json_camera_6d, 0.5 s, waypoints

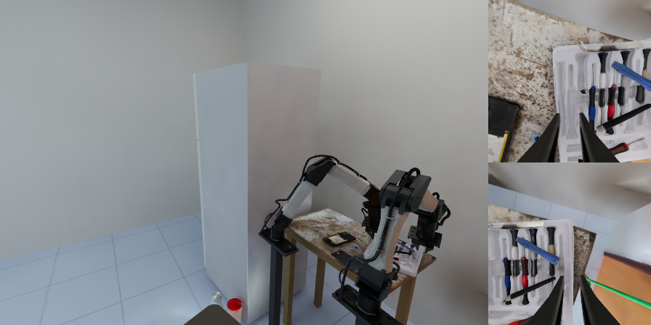R 740 359 974, 28 81 52, 74 16 -65, 22. L 609 346 1077, 28 87 41, 71 10 -70, 27. Camera 648, 0 -97 -24
{"right": {"position": [0.740, 0.359, 0.974], "rotation": [0.613, -0.566, 0.552, 0.739, 0.164, -0.653], "gripper": 0.022}, "left": {"position": [0.609, 0.346, 1.077], "rotation": [0.647, -0.484, 0.589, 0.710, 0.101, -0.697], "gripper": 0.027}}

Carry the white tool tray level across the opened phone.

{"right": {"position": [0.741, 0.366, 0.978], "rotation": [0.611, -0.566, 0.553, 0.734, 0.146, -0.663], "gripper": 0.023}, "left": {"position": [0.612, 0.340, 1.087], "rotation": [0.612, -0.528, 0.589, 0.736, 0.105, -0.669], "gripper": 0.027}}
